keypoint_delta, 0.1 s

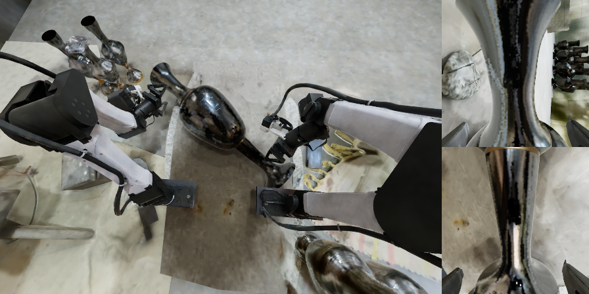R 173 538 127, -43 89 -15, 59 41 70, 91. L -273 543 385, 43 37 82, 34 -91 23, 92. Camera 709, -4 97 26, 100 4 0

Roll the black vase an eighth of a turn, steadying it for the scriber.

R502497503498501501503502508 L500500500502496501499504499
